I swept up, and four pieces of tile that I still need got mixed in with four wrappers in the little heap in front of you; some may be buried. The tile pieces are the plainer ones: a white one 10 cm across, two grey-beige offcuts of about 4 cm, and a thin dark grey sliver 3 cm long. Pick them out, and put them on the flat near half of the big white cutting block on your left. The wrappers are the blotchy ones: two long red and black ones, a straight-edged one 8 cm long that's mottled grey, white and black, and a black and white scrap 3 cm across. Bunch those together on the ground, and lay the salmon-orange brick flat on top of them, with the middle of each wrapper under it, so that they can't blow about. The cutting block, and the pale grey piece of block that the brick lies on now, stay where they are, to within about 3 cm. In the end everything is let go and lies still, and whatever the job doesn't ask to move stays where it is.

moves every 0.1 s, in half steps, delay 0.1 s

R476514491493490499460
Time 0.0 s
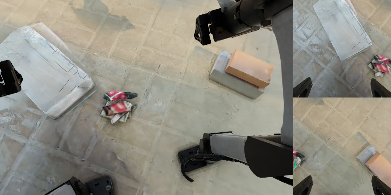C568 R545599339487588546595498533094 L418597298484586548595500532093

R453528484488478499460
R432540476481470498478
R426552472476466496500
R441544476480472496500
R442546474480472494500
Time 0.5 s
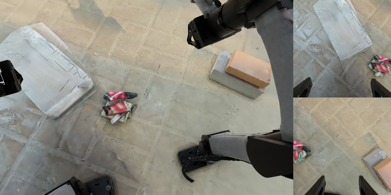C568 R534604336481591538588499547054 L418597298484586548595500532093

R440546470479470492500
R446540472480472494500
R445546470479472492500
R441548467478470490500
R446542469479474492500
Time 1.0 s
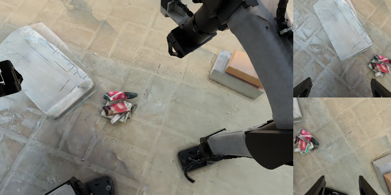C568 R522610333479594525578501562054 L418597298484586548595500532093

R442544469478472490500
R441546467477470488500
R448540469480474489500
R443538467482470489500
R441536467482470489500
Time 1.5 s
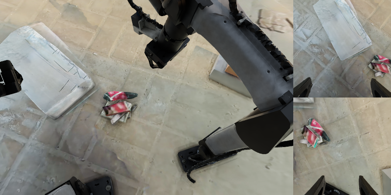C568 R509619328482598510565504576054 L418597298484586548595500532093

R447528471484472490500
R443532471482470489500
R442534469482470489500
R449530470484472490500
R445534466483470488500
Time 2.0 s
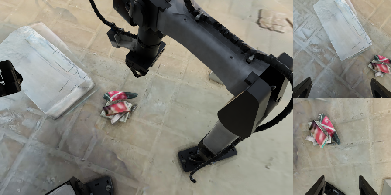C568 R497626325488599500550507586054 L418597298484586548595500532093

R440534466485468487500
R442530469486470489500
R442536465488470488500
R445538466490468487500
R445538466491468489500
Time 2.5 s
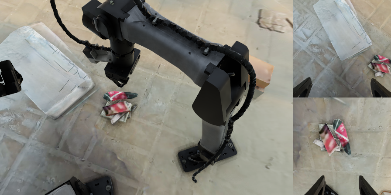C568 R483634321494600493533509594054 L418597298484586548595500532093

R440540466492468488500
R441544467495468489500
R439544468495468489500
R446552469498466486500
R454556472500464485500
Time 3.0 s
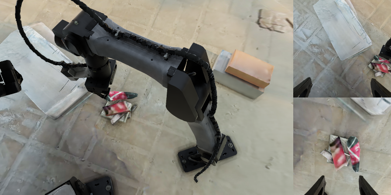C568 R468642315499599490514510599054 L418597298484586548595500532093

R470554477499468483500
R492550482498472481500
R508544490498476481500
R523540492497478479500
R524536491497480479500
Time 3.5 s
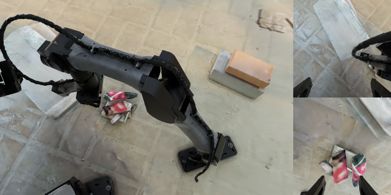C568 R461651312507599491497509600054 L418597298484586548595500532093

R525538488495486480500
R526538486495490478500
R525536487494492481500
R523534487494494481500
R525532487494494481500
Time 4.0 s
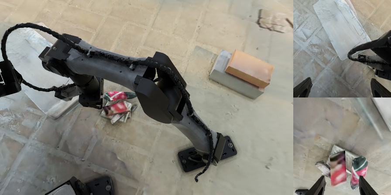C568 R462655311512599492492509599054 L418597298484586548595500532093

R525530487494494481500
R525524487493496484500
R523520487493496485500
R523516487493496485500
R521514488494496487500
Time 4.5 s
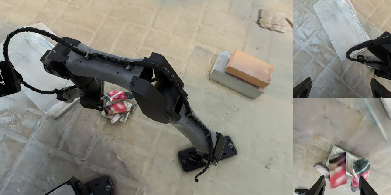C568 R463658311515598491491510599054 L418597298484586548595500532093

R521514488494496487500
R521514488494496487500
R521514488494496487500
R521514488494498487500
R519512489494498487500
R516510491495498489500
R514504492497498493500
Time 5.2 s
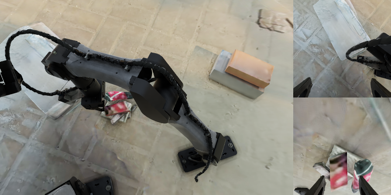C568 R464659310518598490491512599054 L418597298484586548595500532093

R512500492497498493500
R512500492498498495500
R510500493498500495500
R510500493498500495500
R510498493
R508498494
R510498493
R510498493
R508498494
R508498494
R510498493
R510498493
R508498494
R510498493
R509504491497500493500
R508510490497500493500
R508512490496500491500
R508514490496500491500
R510518489495500489500
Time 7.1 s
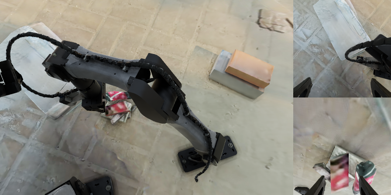C568 R464661310520597489490513599054 L418597298484586548595500532093

R509514491496500491500
R511514491496500491500
R511514491496500491500
R511512491496502491500
R513516490495502489500
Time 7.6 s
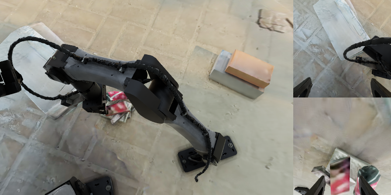C568 R464664309522597488490514598054 L418597298484586548595500532093

R515518489495502489500
R513516490495502489500
R515516489495502489500
R515516489495502489500
R513514490496502491500
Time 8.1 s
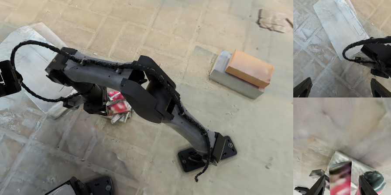C568 R465667309525596487490516598054 L418597298484586548595500532093

R514516492496502491500
R514518492497502493500
R512518492498502495500
R508512494
R502506495
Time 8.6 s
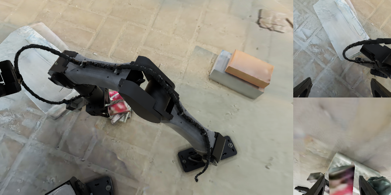C568 R467669308528595486491518598054 L418597298484586548595500532093

R501502497
R503502497
R504500494
R504500494
R505500496
R505500496
R505500496
R505500496
R505500496
R505500496
R505500496
R505500496
R505500496
R505500496
R505500496
R505500496
R505500496
R503500497
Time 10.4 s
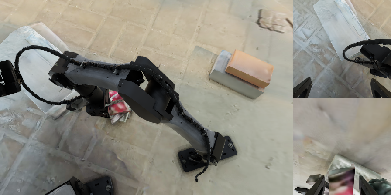C568 R467670308528595486491517598054 L418597298484586548595500532093

hold
hold
hold
hold
hold
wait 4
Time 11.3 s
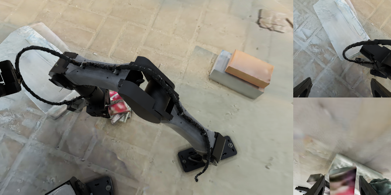C568 R467670307529595485492518598054 L418597298484586548595500532093

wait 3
R498498501500500500460
R498498501500500500460
R498498501500500500464
R498498501501500502466
R498498501501500502467
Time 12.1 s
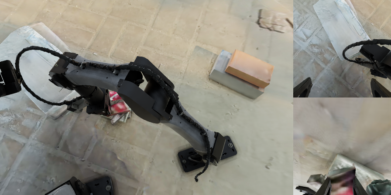C568 R467670307529594485492518598034 L418597298484586548595500532093

R498498501501500502467
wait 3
R498472501502502505490
R496444502504504509490
R510428513505516511490
R522414525507528515490
R543422542508532514490 L515512504497506499460
R566442558506534508490 L532526507493512499460
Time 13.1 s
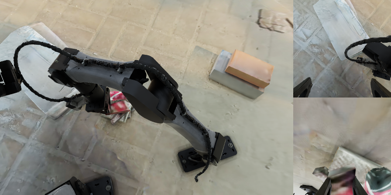C568 R469664308526595484498517598034 L418597298484586548595500532084

R576466564504530505490 L544536509490516498469
R551482549504522505490 L536526506493512499490
R546484547508520507490 L540526506493514499495
R545480554510520513490 L550532508493518499500
R554478561513524514490 L564546510488522499500
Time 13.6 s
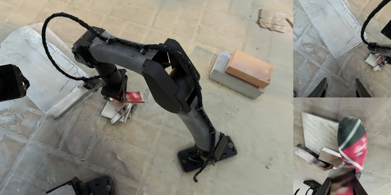C568 R482661317523595479516517597034 L426604300491590543598499522044

R544476557514520516490 L547536507491516500500
R545480561516522515490 L545534508491516500500
R547482560515520513490 L549538511491516500500
R556484565517524512490 L560550512487522500500
R544482559516520510490 L549540511489516501500
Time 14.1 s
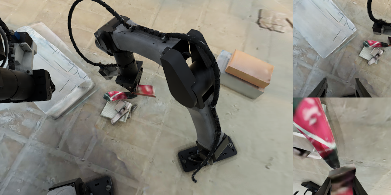C568 R493660326517596479531516594034 L438613302499593537600499506044

R547482560516520510490 L545542512487516501500
R551482563518520510490 L549546515486518502500
R561484567518522510490 L559558515483522501500
R551482558517518508490 L544548511486516502500
R552482562519518507490 L546546510487516501500
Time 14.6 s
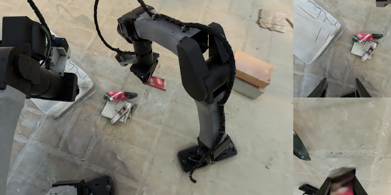C568 R505661336510597479547514587034 L450622304504596528600499491044

R554482561519518507490 L550546513486518504500
R564482568519520507490 L563556513484522503500
R555482558518516505490 L546548510486516504500
R556480560520516504490 L545548508486516504500
R557480562519516502490 L548548509487518506500
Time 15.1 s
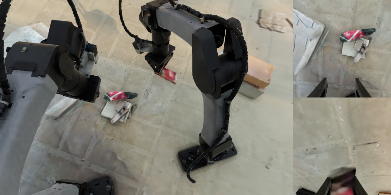C568 R516661346505598482561512579034 L460630307506598519597498477044

R563480570520520504490 L560558512483522506500
R553478564519516502490 L547550507485516505500
R556480569521518502490 L542552505485516507500
R558486570520518500490 L542550505487516506500
R565490576518520501490 L552562507484520507500
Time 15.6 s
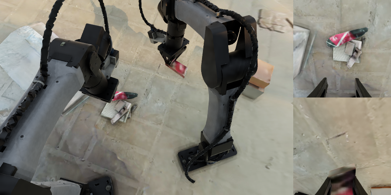C568 R527659354501599486571509570034 L471639309506599511593498465044

R557494566515516500490 L539554504485516507500
R559512566514522498490 L523556503486520508500
R560524563514526498490 L512556501488522508500
R554526561516526497490 L505556498487524510500
R539544552518528496490 L503562492488520508500
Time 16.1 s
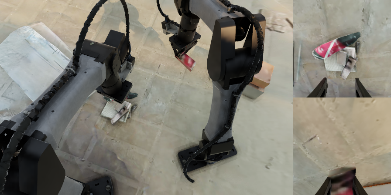C568 R537661363499600491580506559034 L478650312504600504589498454044

R525558541518530496490 L499562489490514507500
R512568527514520496490 L496542491494510505500
R509568524512514497490 L498526495495508504500
R506544528512508497490 L498514495495506504500
R508524527512504497490 L498510490495504504500
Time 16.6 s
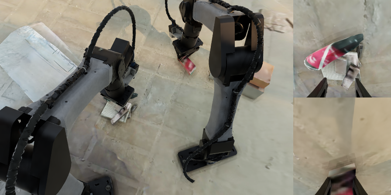C568 R541670366499600494587504549034 L478657312502600501586499449044

R507508525512502497515 L497510488493504503500
R509504520509502496515 L496510486493504503500
R509504516507502497513 L496510486493504503500
R510504513507502497500 L496510486493504503500
R509504511507502497500 L497510484493504503500
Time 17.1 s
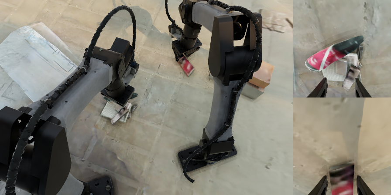C568 R541672368498600497588503548047 L478657313502600502586499449044

R509504511506502495500 L497510484491502504500
R509486511506502495500 L495510485491502504500
R508472514507502497500 L495510485491502504500
R508462514507502497500 L495510485491504504500
R507458516507500497500 L495510485491502504500
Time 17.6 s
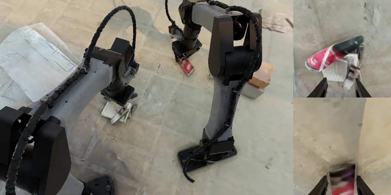C568 R541673367498600496588503547047 L478657313502600502586499449044

R508456518507500497500 L495510485491502504500
R509458516507500497500 L495510485491502504500
R509458511507500497500 L495510485491502504500
R509460511507500497500 L495510485491502504500
R509458511509500496500 L495510485491502504500
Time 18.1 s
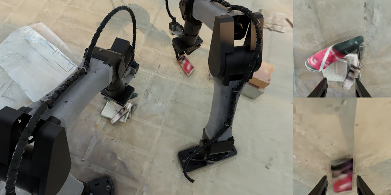C568 R541669367498600495588504547047 L478657313502600502586499449044

R509456516512500497500 L495508485493502503500
R509460516512500497500 L497504488495502502500
R509462516512500497500 L498502490
R508464518513500499500 L498502492
R508466518513500499500 L498502492
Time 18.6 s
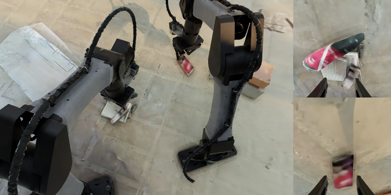C568 R541668367499600494588504547047 L478658312501600500586499448044

R508466518513500499500 L499502494
R508466518514500496500 L499502494
R508466518514500496500 L499502494
R508466518514500496500 L499502494
R508466518514500498500 L499502494
R508466518514500498500 L499502494
R508466518514500498500 L498502495
R508466518514500498500 L498502496
R508466518514500498500
